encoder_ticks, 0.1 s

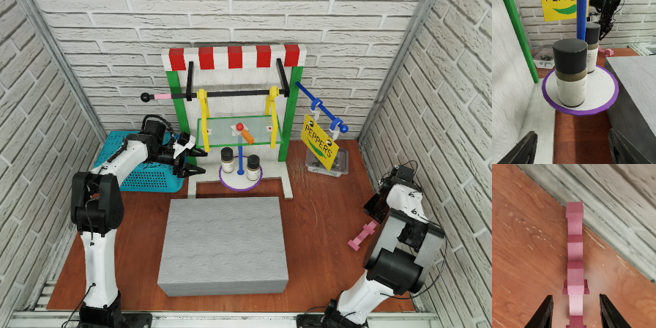R joints -31 98 68 -46 4 18, 306 -499 87, 17 -19 -97, -76 -65 0, 44. L joints -7 129 109 -49 73 69, 459 87 191, -1 -96 -27, -100 1 -1, 67. Camera -115 -57 903, 62 0 -78, 0 -100 1
1700,3167,2826,1529,2093,2256,44,1969,3518,3285,1495,2876,2833,67

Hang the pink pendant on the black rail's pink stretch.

1697,3183,2814,1560,2091,2253,44,1969,3518,3285,1495,2876,2833,68
